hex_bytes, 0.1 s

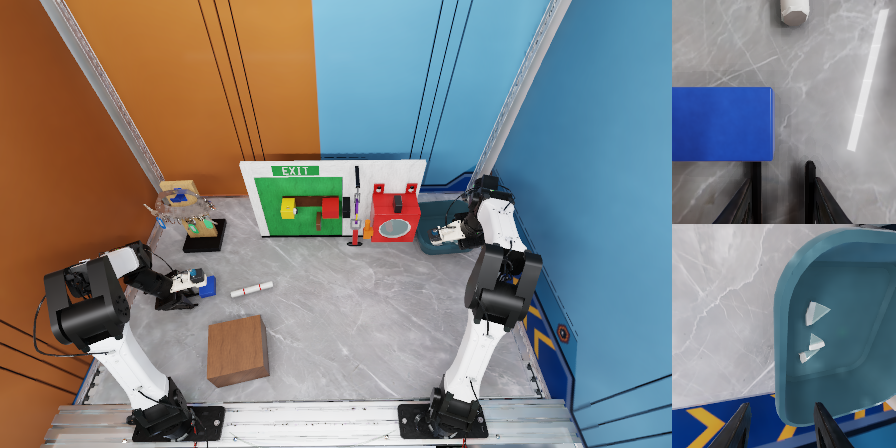R 366 775 577, 4 96 28, -11 -27 96, 45. L -444 870 435, 41 91 7, 23 -3 -97, 43. Camera 888, -1 77 64, 100 1 0

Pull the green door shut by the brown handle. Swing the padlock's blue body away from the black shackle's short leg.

8008008008008008008518008008008008008009D8
